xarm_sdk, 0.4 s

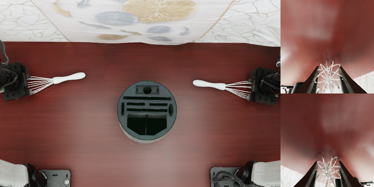R 268 -345 21, 3 22 -97, -99 17 1, 48. L 292 345 22, 3 -22 -97, 98 20 -2, 46. Camera 108 -1 954, 16 0 -99, -2 -100 0
right.set_servo_cartesian([268.2, -345.2, 21.5, 179.7, 12.9, -99.7])
right.set_gripper_position(435)
left.set_servo_cartesian([292.3, 344.7, 22.3, -179.0, 12.9, 101.6])
left.set_gripper_position(417)

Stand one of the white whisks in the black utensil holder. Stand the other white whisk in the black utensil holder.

right.set_servo_cartesian([268.6, -340.7, 75.5, 182.9, 13.6, -95.2])
right.set_gripper_position(371)
left.set_servo_cartesian([293.3, 340.7, 78.3, -181.7, 13.3, 97.6])
left.set_gripper_position(356)
